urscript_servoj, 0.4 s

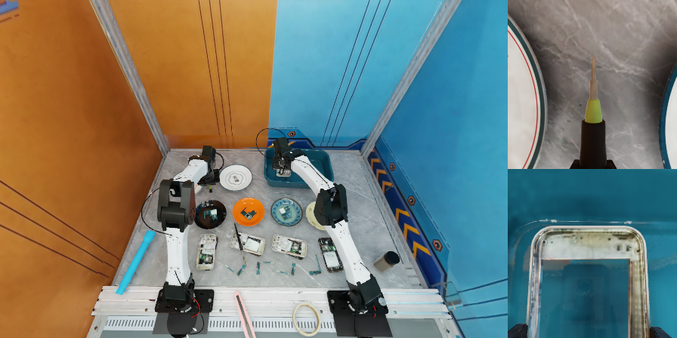R joints 25 151 144 -50 19 24, 593 -88 78, 61 -8 -79, -9 -100 3, 69. L joints -5 127 100 -46 -6 -15, 497 281 42, 32 8 -94, 19 -98 -2, 13. Camera -125 64 874, 65 0 -76, 1 -100 0
servoj([0.4324, 2.6396, 2.5217, -0.8780, 0.3288, 0.4125]) # right
rq_move(65) # right
servoj([-0.0857, 2.2173, 1.7470, -0.7955, -0.1000, -0.2592]) # left
rq_move(219) # left

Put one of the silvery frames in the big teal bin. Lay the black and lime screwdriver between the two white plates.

servoj([0.4228, 2.7026, 2.5263, -0.8622, 0.2711, 0.4130]) # right
rq_move(85) # right
servoj([-0.0655, 2.2888, 1.8002, -0.7478, -0.0753, -0.2320]) # left
rq_move(237) # left
